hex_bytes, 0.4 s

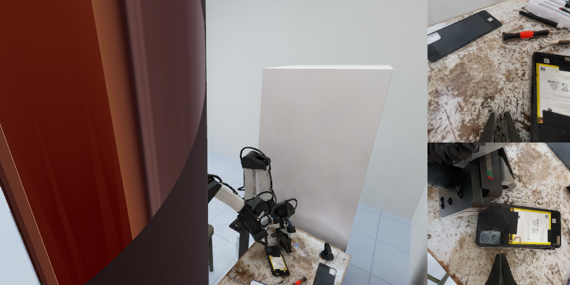R 246 816 795, 54 84 -11, 15 -22 -96, 0. L 358 854 789, 21 58 -79, -96 -1 -26, 10. Camera 874, 0 36 93, 100 0 0

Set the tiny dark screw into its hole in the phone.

800800800800800800FFF7BE7F88238087EF7F9E19
